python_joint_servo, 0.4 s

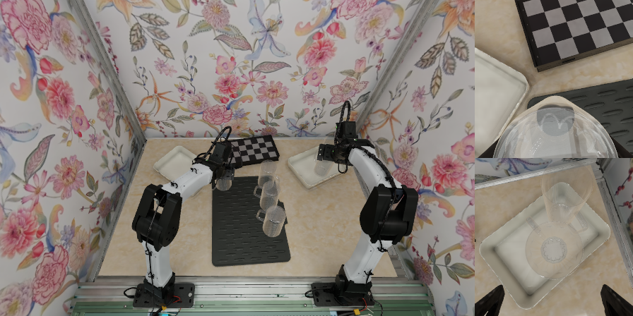R joints -4 109 95 -43 6 9, 485 -352 172, 53 -14 -84, -25 -97 1, 91. L joints -26 110 82 -28 -10 -16, 453 120 115, 57 -8 -81, -12 -99 1, 73. Camera -121 59 901, 64 -1 -77, -1 -100 0
right.servo_j([-0.061, 1.896, 1.654, -0.756, 0.113, 0.157])
right.gripper.move(0.091)
left.servo_j([-0.445, 1.917, 1.431, -0.493, -0.172, -0.278])
left.gripper.move(0.073)

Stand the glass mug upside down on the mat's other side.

right.servo_j([-0.063, 1.895, 1.655, -0.753, 0.109, 0.161])
right.gripper.move(0.092)
left.servo_j([-0.445, 1.916, 1.406, -0.482, -0.166, -0.269])
left.gripper.move(0.032)
